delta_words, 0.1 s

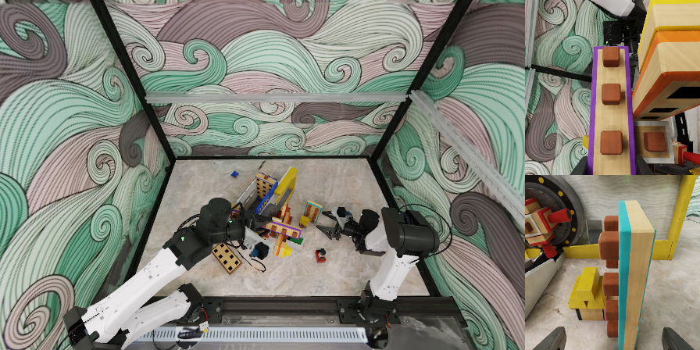R 249 821 440, -86 18 48, 49 1 87, 70. L 10 590 301, 86 39 33, -19 85 -49, 31. Camera 876, -1 76 65, 100 1 0

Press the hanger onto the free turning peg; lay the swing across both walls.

R left 9 up 1 away 12 tipaway 1 cw 1 open 1 L right 0 close 31
